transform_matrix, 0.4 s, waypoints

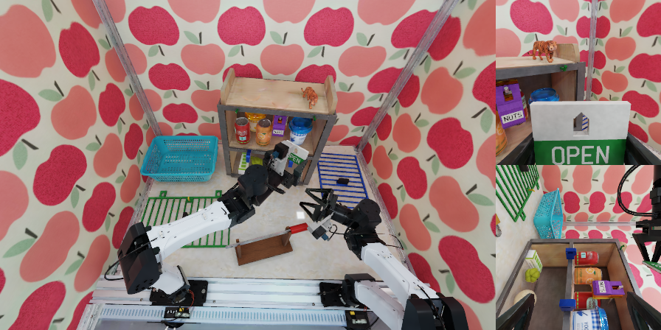R 261 -141 236, 46 89 0, 0 0 100, 93. L 321 -76 392, 74 -66 9, -67 -74 1, 76. Camera -94 55 867, 62 1 -78, 2 -100 0
right matrix: -0.886 -0.003 0.464 0.261 0.464 0.002 0.886 -0.141 -0.004 1.000 0.000 0.236; gripper: 0.093
left matrix: -0.060 -0.668 0.742 0.321 0.063 -0.744 -0.665 -0.076 0.996 0.007 0.087 0.392; gripper: 0.076

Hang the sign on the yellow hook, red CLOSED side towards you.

right matrix: -0.999 0.033 0.000 0.236 0.001 0.016 1.000 -0.060 0.033 0.999 -0.016 0.287
left matrix: -0.088 -0.939 0.332 0.234 0.193 -0.343 -0.919 0.011 0.977 -0.017 0.212 0.347; gripper: 0.036
